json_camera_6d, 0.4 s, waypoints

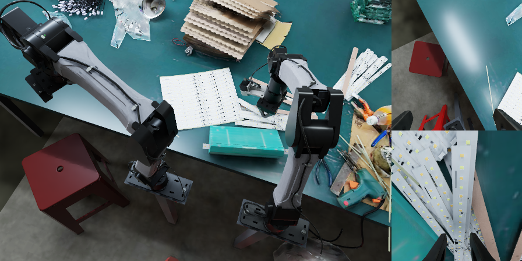R 248 -67 979, -1 47 88, 54 -74 40, 30. L -336 -128 714, -32 8 95, 74 -60 30, 92. Camera 885, 1 -45 -89
{"right": {"position": [0.248, -0.067, 0.979], "rotation": [-0.841, -0.482, 0.245, 0.541, -0.740, 0.401], "gripper": 0.030}, "left": {"position": [-0.336, -0.128, 0.714], "rotation": [-0.595, -0.793, -0.132, 0.739, -0.605, 0.298], "gripper": 0.092}}

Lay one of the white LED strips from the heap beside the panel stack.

{"right": {"position": [0.248, -0.053, 1.007], "rotation": [-0.839, -0.488, 0.240, 0.543, -0.741, 0.394], "gripper": 0.030}, "left": {"position": [-0.336, -0.128, 0.714], "rotation": [-0.595, -0.793, -0.132, 0.739, -0.605, 0.298], "gripper": 0.092}}
